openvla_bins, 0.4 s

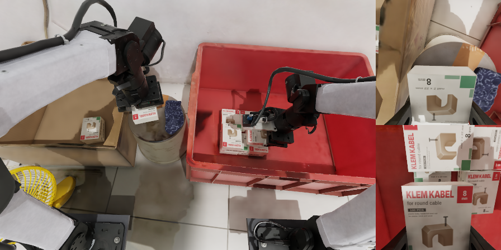R 252 30 653, -17 34 92, 10 -93 36, 65. L -122 -54 558, -2 29 96, 97 -22 8, 65. Camera 730, 0 -43 -90

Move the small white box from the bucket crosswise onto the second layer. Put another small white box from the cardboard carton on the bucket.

128 130 132 128 128 128 151 128 130 132 128 128 128 149
